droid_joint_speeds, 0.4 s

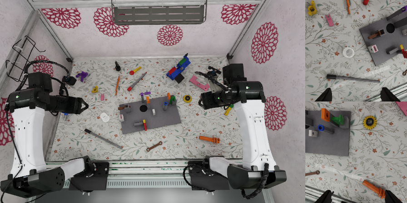R joints -1 77 88 -83 -12 -11, 263 -269 272, 32 21 -93, 25 -96 -13, 60. L joints 12 75 85 -83 21 20, 253 295 269, 34 -29 -89, -24 -95 22, 61. Camera -42 -35 905, 44 1 -90, -1 -100 -2

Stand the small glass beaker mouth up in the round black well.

[0.56, 0.25, 0.13, 0.14, 0.34, 0.43, 0.35, 0.00, 0.00, 0.00, 0.00, 0.00, 0.00, 0.34]
